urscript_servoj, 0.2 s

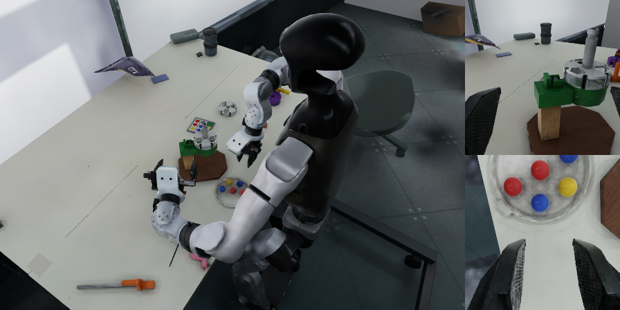R joints -72 -39 69 -26 98 72 -27, 170 -5 90, 3 33 -94, 99 -16 -2, 31. L joints -19 63 -41 20 -73 -37 -59, 286 153 178, 49 -87 2, -87 -49 0, 79. Camera -109 506 825, 34 -54 -77, -84 -53 0
servoj([-1.2512, -0.6746, 1.2092, -0.4600, 1.7036, 1.2637, -0.4767]) # right
rq_move(162) # right
servoj([-0.3386, 1.1018, -0.7214, 0.3561, -1.2716, -0.6375, -1.0215]) # left
rq_move(16) # left

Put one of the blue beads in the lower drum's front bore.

servoj([-1.2110, -0.6451, 1.2499, -0.4568, 1.6462, 1.2269, -0.4867]) # right
rq_move(161) # right
rq_move(13) # left
